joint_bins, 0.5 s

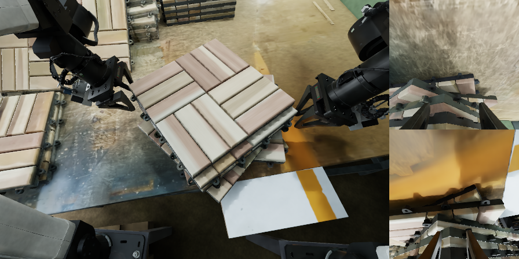R joints -2 97 70 -65 -22 95, 292 -198 92, -1 38 -92, -99 13 6, 31. L joints 5 104 81 -65 22 -93, 345 217 100, 6 -37 -93, 99 14 1, 60. Camera 72 15 453, 46 8 -89, 5 -100 -6

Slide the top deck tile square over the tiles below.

128 129 128 128 127 127 85 127 127 127 129 128 126 165
